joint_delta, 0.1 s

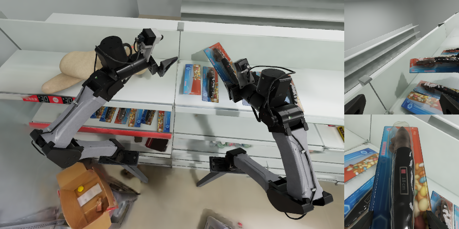R joints 20 47 75 -49 3 -19, 241 -215 400, 89 28 -37, 40 -86 32, 62. L joints -36 64 81 -13 17 17, 265 49 509, 61 -79 6, -74 -59 -32, 91. Camera -195 4 842, 51 3 -86, 7 -100 1

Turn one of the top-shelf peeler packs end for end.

R560503507463628658460 L511496526457449370501
